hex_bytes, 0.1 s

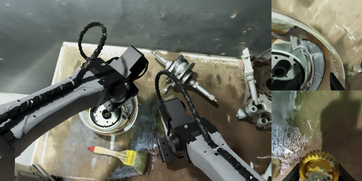R 117 683 71, 0 100 0, 97 0 26, 63. L -44 628 222, 6 98 21, 80 -17 58, 49. Camera 700, 0 93 36, 100 0 0

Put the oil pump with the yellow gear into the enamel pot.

800800800800800800C378527AE7577F38037FD7D5
